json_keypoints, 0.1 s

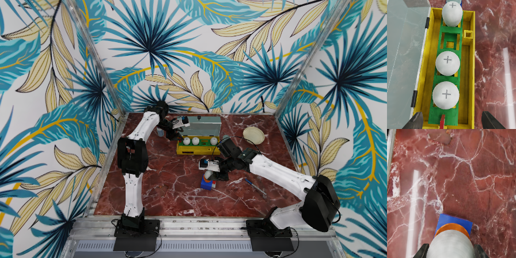R 208 -31 140, 0 58 -81, 100 -1 0, 44. L 438 113 148, 3 -66 -75, -100 -8 3, 58. Camera -106 55 889, 62 -1 -78, 0 -100 1
{"right": {"points": [207.2, -100.6, 237.4, 175.7, -30.8, 139.7, 239.4, -31.2, 139.7]}, "left": {"points": [434.8, 192.8, 237.8, 399.5, 110.2, 149.1, 477.3, 116.5, 146.8]}}

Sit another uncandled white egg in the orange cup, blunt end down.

{"right": {"points": [209.0, -98.6, 225.9, 178.7, -29.0, 128.2, 239.1, -29.2, 128.0]}, "left": {"points": [434.7, 192.8, 237.9, 399.3, 110.1, 149.3, 477.4, 116.4, 146.9]}}
